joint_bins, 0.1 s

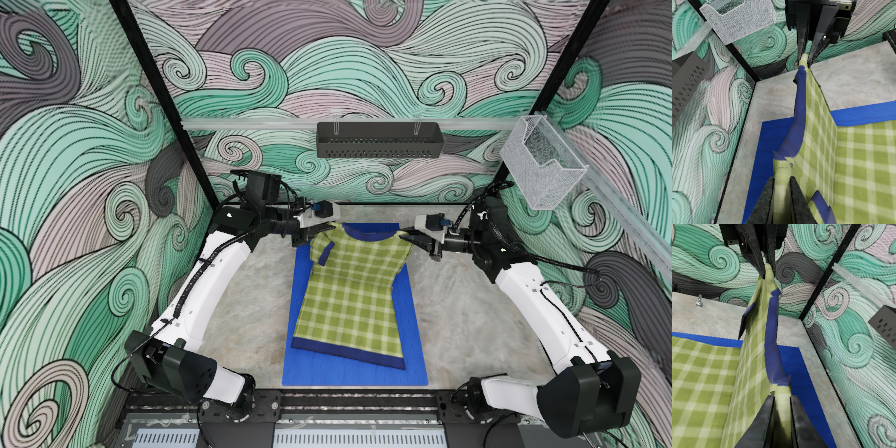R joints 9 74 66 -19 -60 -47, 311 -107 345, 32 92 -23, 89 -21 40, 11. L joints -18 84 93 -48 45 58, 316 73 375, 30 -84 -45, -90 -10 -42, 11. Camera -135 57 899, 65 0 -76, 0 -100 0

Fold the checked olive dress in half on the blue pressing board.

126 130 125 134 125 130 0 126 131 131 126 126 128 0
